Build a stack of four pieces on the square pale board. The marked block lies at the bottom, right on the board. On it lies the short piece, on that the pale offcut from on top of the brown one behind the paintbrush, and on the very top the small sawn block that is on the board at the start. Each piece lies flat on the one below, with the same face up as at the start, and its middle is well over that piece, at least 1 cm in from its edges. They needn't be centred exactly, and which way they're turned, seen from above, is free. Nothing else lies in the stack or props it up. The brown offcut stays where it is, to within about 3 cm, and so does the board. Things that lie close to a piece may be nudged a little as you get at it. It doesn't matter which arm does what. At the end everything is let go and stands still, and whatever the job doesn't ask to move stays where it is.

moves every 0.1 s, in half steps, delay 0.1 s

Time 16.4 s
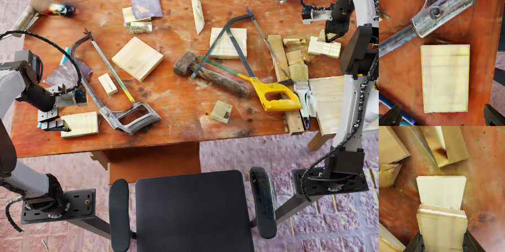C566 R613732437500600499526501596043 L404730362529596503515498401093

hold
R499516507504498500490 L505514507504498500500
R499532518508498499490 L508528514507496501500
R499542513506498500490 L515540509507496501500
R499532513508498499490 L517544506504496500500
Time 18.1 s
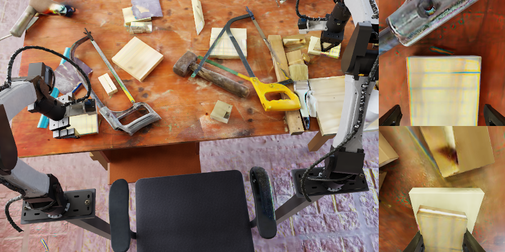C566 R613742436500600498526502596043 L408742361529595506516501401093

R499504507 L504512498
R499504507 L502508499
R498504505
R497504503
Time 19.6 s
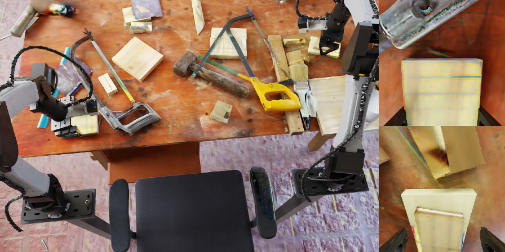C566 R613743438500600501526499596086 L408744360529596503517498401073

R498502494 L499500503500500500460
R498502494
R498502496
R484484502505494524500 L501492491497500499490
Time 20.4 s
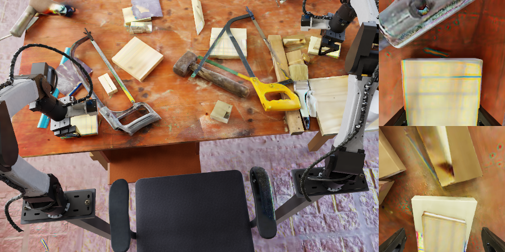C566 R611742437479598502523503597087 L408742360529596500517495402073

R517444482526496586500 L502416484489476500490
R510442483528496584500 L519402527498458501490
R507452480525496583500 L539396568505444502490
R518478491520498565500 L567420602507436501490
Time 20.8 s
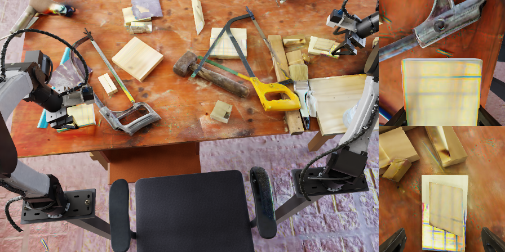C566 R619737435444582513525501597087 L410729363528596504528496404073

R530498499514502550500 L582448616504430500490
R515496500509502533500 L587486614496426500490
R497486499506500521500 L585506614492424501490
R485478495503498514500 L586508621498430501490
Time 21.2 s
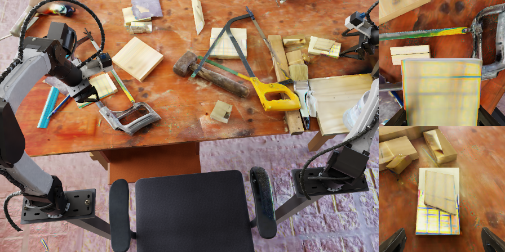C566 R626739434428566520527501596087 L427721383523596513556497417073

R484480498503498507500 L588506626503436501490
R487482499502498506500 L576510614506450500490
R487486499 L567516600508462499490
R489486500 L542522567506476500490
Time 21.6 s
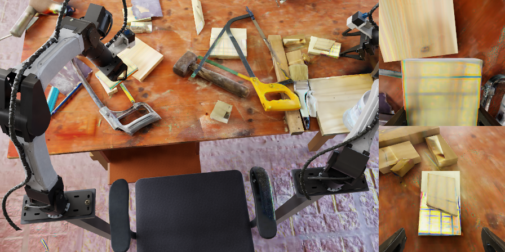C566 R625738434426564520527500596087 L441723399519597517572498431073

R493490499 L527524550504484500490
R497492499 L510514530504490500490
R500494500 L505504522506494500490
R502494499 L500496517506496500490
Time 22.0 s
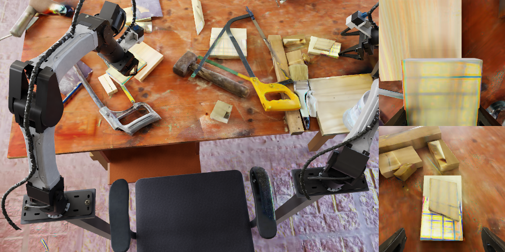C566 R624737434425563520526501597087 L445728404518597518577497437073

R502494499 L500494517509498501490
R502494499 L500494517509498501490
R502494499 L500494517509498501490
R503496501 L501494513506498500490
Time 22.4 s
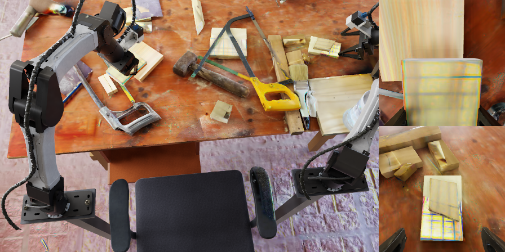C566 R624737434425563520526501597087 L445728405517597519578498437073

R503496501 L501496508
R503496501 L500498504
R503496501
R503496501
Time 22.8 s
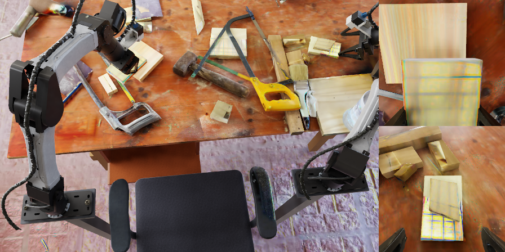C566 R624737434425563520526501597087 L445727407517596521578500438073

R503496501
R501496502
R503496501
R503496501
R503496501
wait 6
R490510513504502498500 L509504507496498502490
R480520525506506498500 L519510514491496504490
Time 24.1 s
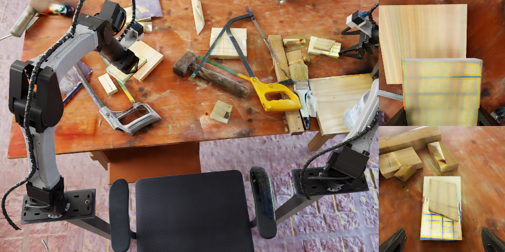C566 R624736434425563520526500597087 L445727407517596521578500438073

R469530524504504498500 L539518547494494502490
R456536520 L555534566496494502490
R459536517 L552548565498496501490
R467534514499504503500 L544552555500496500490
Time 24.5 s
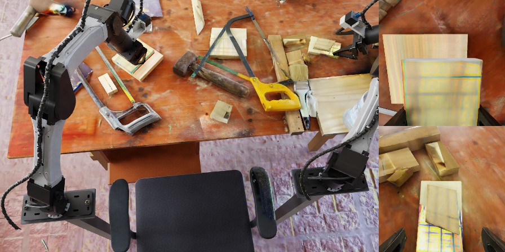C566 R619739435426564520526499597087 L452728416518595524579500439073

R476524516 L520550528
R480522515 L507546512
R480520510 L499540503497498503490
R482518509500502504500 L498540501
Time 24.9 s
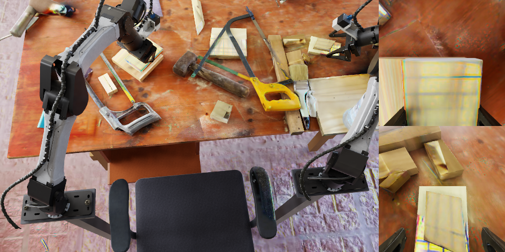C566 R616742436426564520526500596087 L457733421519595524579500439073

R483514507 L496544495495498504490
R484514504 L495544493493498503490
R486514503 L496538495493498503490
R488514503 L497532497494500502490
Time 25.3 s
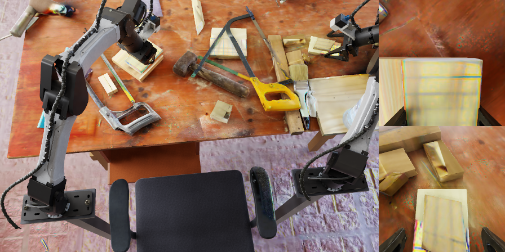C566 R614743437426564520526499597087 L457735421518595524579500439073

R491510504 L497530497
R491508504 L497526497
R491508504 L497526497
R491508504 L497526497
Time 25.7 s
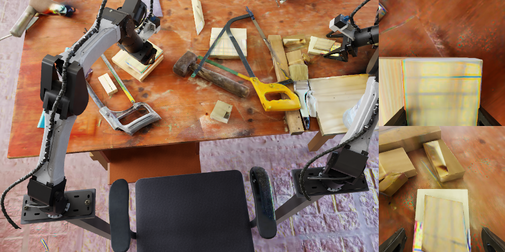C566 R614743437426564521526499596087 L457736421518596523579500439073

R493508503 L497526497
R494506502 L497520497
R498504501 L497512497
R499504498 L499506498
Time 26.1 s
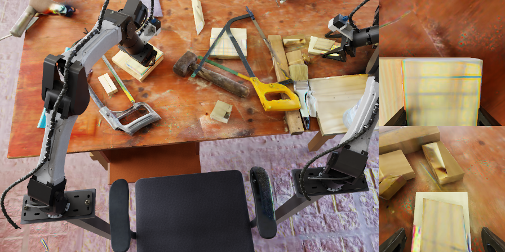C566 R613744437425563521527500596087 L457738421518596522579499439073

R499504498 L499506498
L499504498
L498504496
L499504498
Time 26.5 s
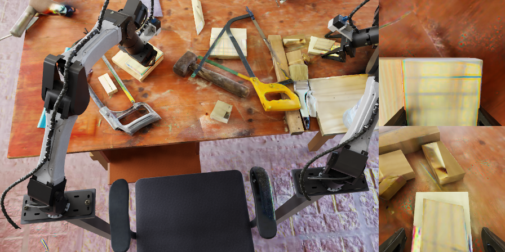C566 R613744437425563521527500596087 L457739421518596522579499439073

L499504498
L499504498
L499504498
L499504498
L499504498
L499504498
L499504498
L499504498
L499504498
L499504498
L499504498
R502506499500500500492 L499504498
R502510499500500500492 L499504498
R502510499500500500460 L499504498498500501521
R500508500500500500460 L499502498498500501521
R502510499500500500460 L499502498498500501519
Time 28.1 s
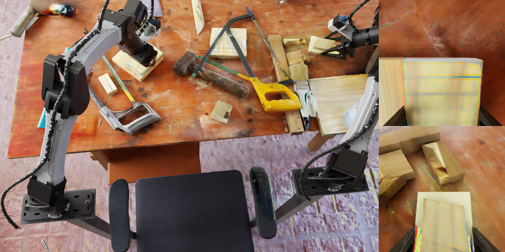C566 R613744437425563521527500596063 L457740420517596521579499439092

R502508499500500500460 L498494501
R502508499500500500460 L496494502
R502508499500500500460 L496494502
R498500496496498502490 L494490496498498501500
R496492491494500502490 L492484490496498502500
R496472491493500503490 L491470489494498502500
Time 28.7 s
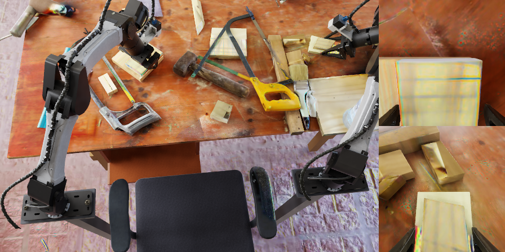C566 R613744437425563521527500596063 L457740420517596521579499439092

R495456489491502504490 L490456485494498502500
R489426509500508500490 L500428504506504498500
R479402528507514497490 L511404526519510492500
R433384521511518495490 L489398515524518490500
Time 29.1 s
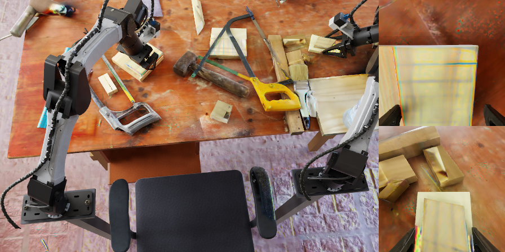C566 R613741437425563521529502596063 L456736418515597517579498439092

R392378510511520495490 L462408492523524488500
R357400493508520499490 L429426453518532491500
R350422498509522501490 L417412445524538486500
R356454496507526501490 L413412440529544482500
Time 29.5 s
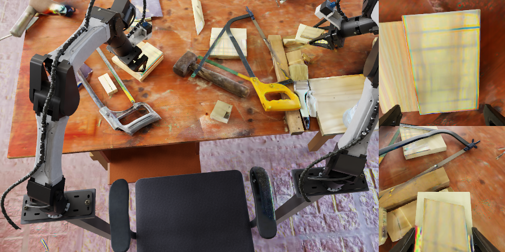C566 R589724433427563526534500594063 L444733410517598514572497431092

R363470497506530500490 L411424435528546480500
R366476499507532497490 L409442429525544481500
R363472502510534498490 L406454428524538484500
R363470504513534499490 L422458441523530487500
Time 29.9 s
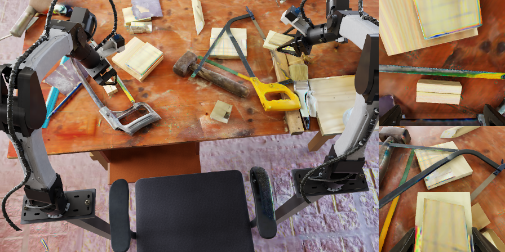C566 R567725426429564527539504592063 L427730397524596512562495422092

R363472504511536500490 L439456456523524487500
R364474506511536500490 L462456476521518489500
R363474504513536501490 L476458484520512490500
R364472501513536501490 L495460493518508491500
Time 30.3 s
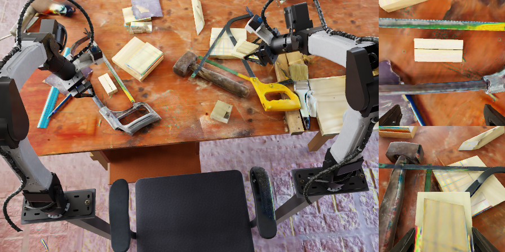C566 R541726418432567531546505589063 L413729388527595512557494418092

R364470499514536503490 L506460500518506491500
R363470502514534503490 L513460505519506492500
R361476504512534504490 L514460507517506493500
R355478509512530504490 L514458507517504493500
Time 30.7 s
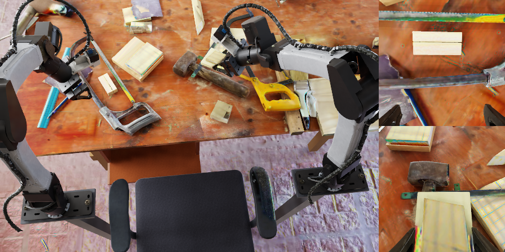C566 R516727409436569535551504586063 L412729387528595512556494417093

R350480507512528504490 L514458507517504493500
R365478507513522505490 L512464508515504494500
R382476507513518505490 L509476505509504496500
R417476514511516506490 L507494501
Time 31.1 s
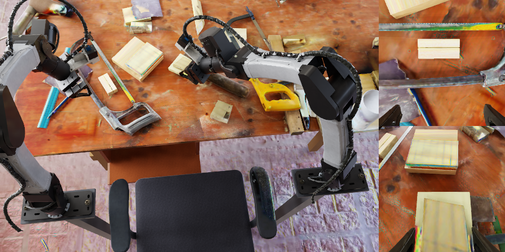C566 R491727403438568538554502584063 L413724388530594518555498416093

R436476517511514506490 L504502498
R465478525511514506490
R481480527511512506490
R490482528509512505490
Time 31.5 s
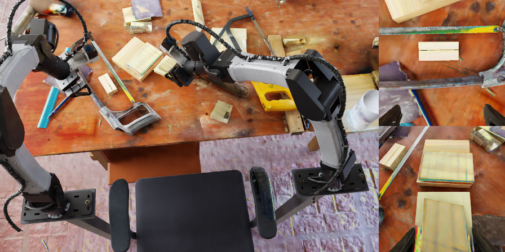C566 R482726402438568540555501583063 L413724388531593519554499416093

R489482526509510505490
R489480526509510507490
R488480524509508507490
R489480522509506507490
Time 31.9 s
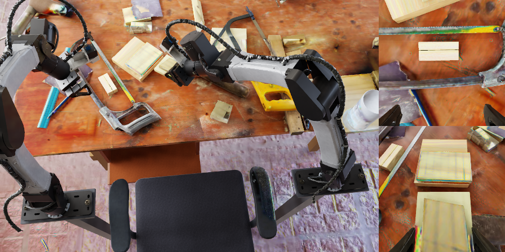C566 R482726403439568541557501582063 L413724388531593519554499416093

R490482517509504505490
R492484512507502506490
R494492507
R496496502
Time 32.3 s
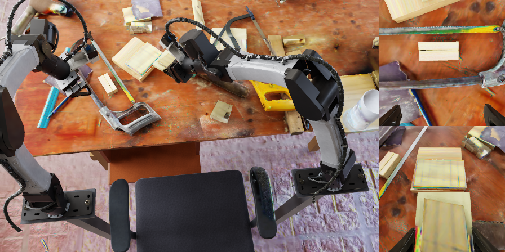C566 R481724406438564545559499581063 L413724388531593519554499416093

hold
R501504497
R501504497
R501504497
R501504497
R501504497
R501504497
R501504497
R501504497
R501504497
R501504497
R502504499
R502504499
R502504499
R493512505496502495490
R482520509494502491490
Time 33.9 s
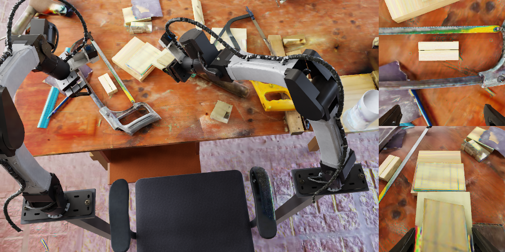C566 R481724406438564545559499581063 L413724388531593519554499416093

R459520525494502491490
R441514535495500493490
R431508543496500495490
R429508544
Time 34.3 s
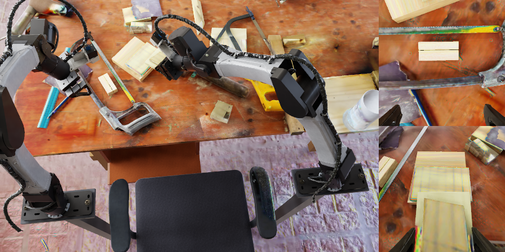C566 R472727411439566544558500581063 L413724388531593519554499416093

R436510539499502498490
R443514534500502500490
R460520523500502500490
R469520519501502502490
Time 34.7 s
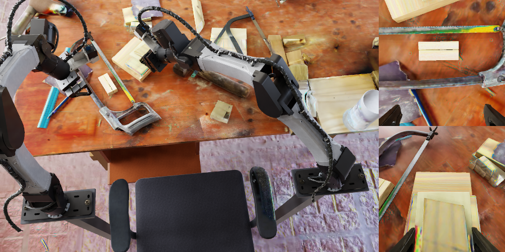C566 R459729419437563545558500582063 L413724388531593519554499416093

R489524509
R498522505
R501514502
R501514502500502500490
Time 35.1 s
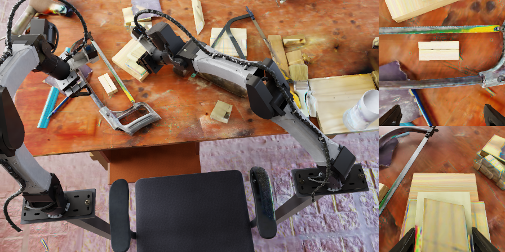C566 R457733420437564545558500582063 L413724388531593519554499416093

R503516501
R503516501499502498490
R503516501
R503512501
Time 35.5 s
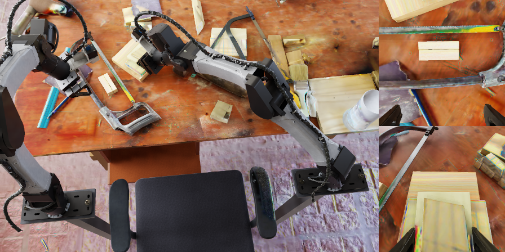C566 R457734420437564545558500581063 L413724388531593519554499416093

R503510501
R503508501
R503508501
R503508501
R503508501
R503508501
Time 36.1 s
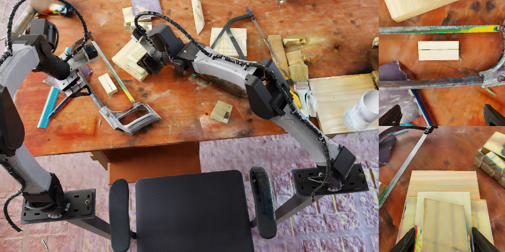C566 R458735420438564545558500581063 L413724388531593518554499416093

R502508499
R502508499
R502506499
R502506499
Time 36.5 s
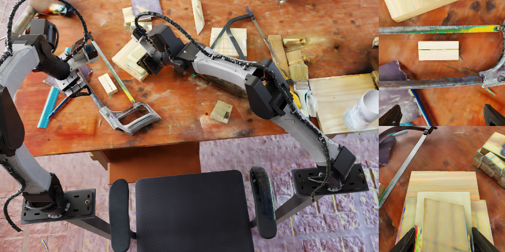C566 R457735420438564545559500581063 L413724388531593518554499416093

R502506499
R502506499
R502506499
R502506499
R502506499
R502506499
R502506499
R502506499
R502504499
R502504499
R502506499
R502504499
R502504499
R502504499499500498527
R504504498499500498527
R504502498499500498524
R500498496
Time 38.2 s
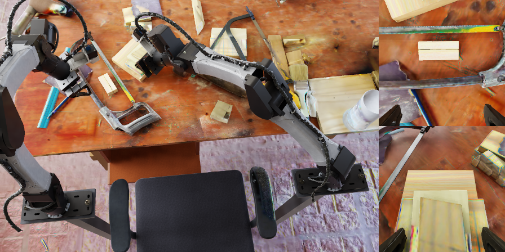C566 R458736421439564546560499580089 L413724388531593518554499416093

R498500494
R498500494
R498500496
R503496492497498497500
R507494491496498495500
R507476491496498495500
R505460491496498495500
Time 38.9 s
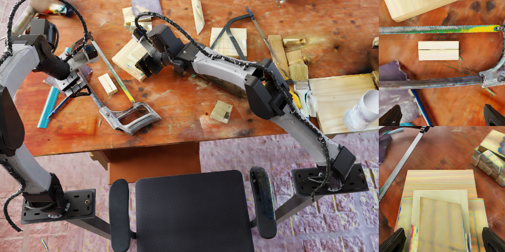C566 R458736420440565546560499580089 L413724388531593518554499416093

R507422491502498504500
R504384494510498515500
R526374479514498518500 L511506517502496499500
R548360463515498520500 L522512532504492498500
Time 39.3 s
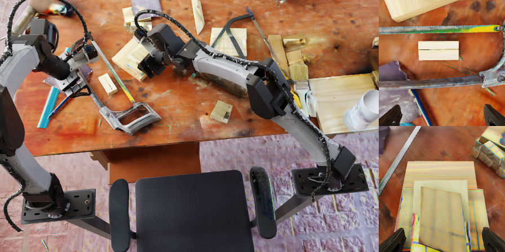C566 R463736417444571543560499580089 L413724388531593518554498416093

R568352449515498522500 L537522550506494498500
R572344445519498527500 L549526562508496499500
R585350438519498525500 L549528567511498500500
R591362433516498524500 L544528566514498498500
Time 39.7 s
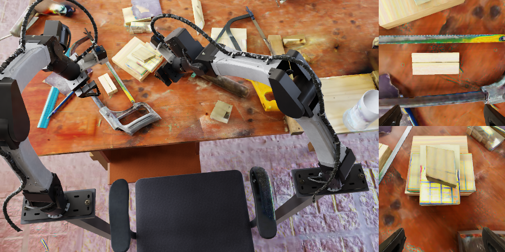C566 R481728404446573541560499580089 L421732392531594515554496416093

R580374442516498524500 L533528554513496499500
R565386452516498524500 L522528543511496500500
R539400469516498524500 L515524533509496501500
R526414479515498522500 L511524526508496499500
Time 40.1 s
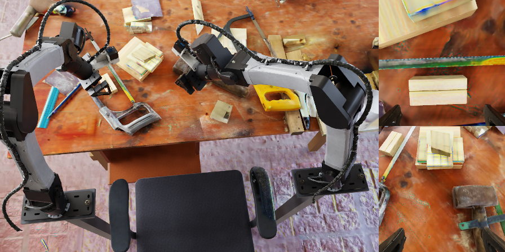C566 R494720394445572542560499580089 L425738396531593517554497416093

R506424493515498520500 L510520520506498500500
R494430502514498518500 L508522514
R486434508514498518500 L508516514
R486434508514498518500 L506514510
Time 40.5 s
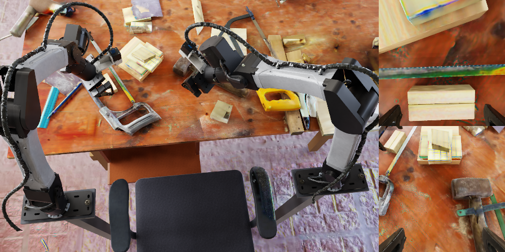C566 R498718392445572542560499580089 L426741398531593518554498416093

R486434508514498518500 L505512511
R486434508514498518500 L504510509502498499500
R488438507512498519500 L503508507
R491454506510498513500 L501504508
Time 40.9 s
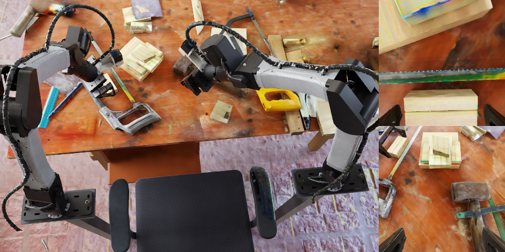C566 R497714392442569544559499580089 L427743398531593518554498416093

R494478502505500507500 L502500510
L502498510
R502510499 L502498510
R502510499 L501498508
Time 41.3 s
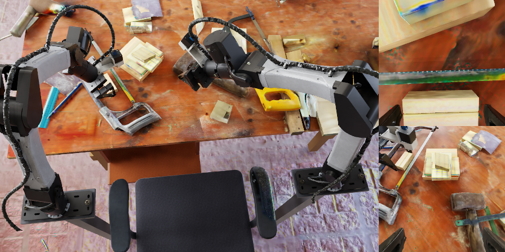C566 R496709393438564546559499581089 L427744398531593518554498416093

R503510501 L503498507
R503510501 L502498506
R503510501 L502498504
R503510501
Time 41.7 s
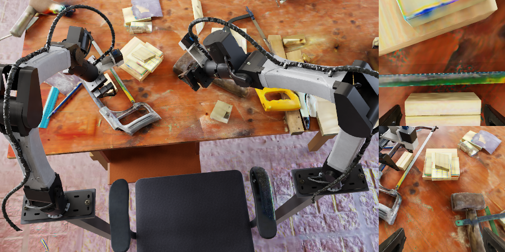C566 R496709393438564546559499581089 L427744398532593519555498416093

R502510499
R502510499
R502510499
R502508499
R500508500
R500508500
R500508500
R500506500
hold
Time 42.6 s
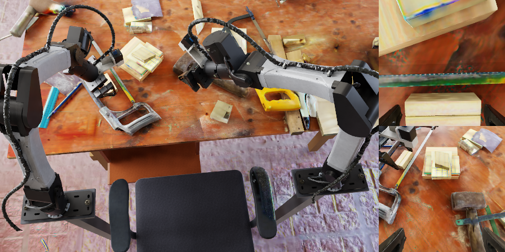C566 R496710392438564546559499581089 L427744398532593519555498416093

hold
hold
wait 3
L500500500500500500460
L500500500500500500460
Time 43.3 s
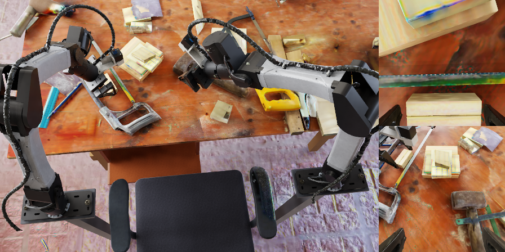C566 R496710392439565545559499581089 L427743399532593519555498416083

L500500500500500500460
L500500500500500500460
L500500500500500500460
L500500500500500500460
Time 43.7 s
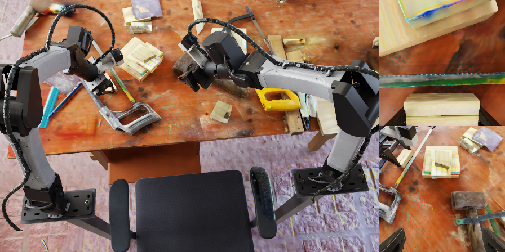C566 R496710392439565545559499581089 L427743399531593519555498416072

L500494494496500502490
L497490488
L498476486494500500490
L497464482492500501490
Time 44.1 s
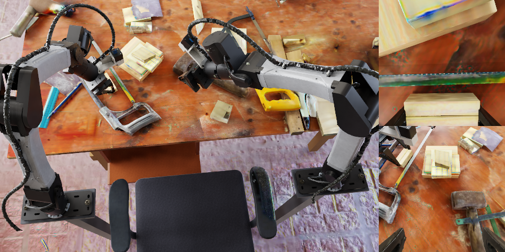C566 R496710392439565545559499581089 L427743398531593518555498416072

L496442484492492501490
L493428483490486502490
L503398497493466503490
L513372510497448503490
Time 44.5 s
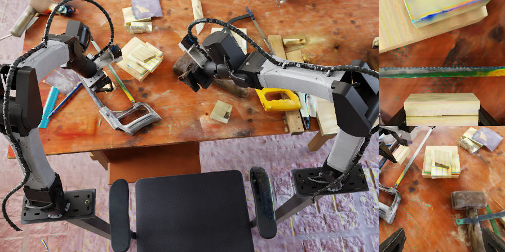C566 R496710392439565545559499581089 L426736398529595514560494420072

L550372538505444502490
L580388554509446501490
L588430553504458500490
L579476546498468501490
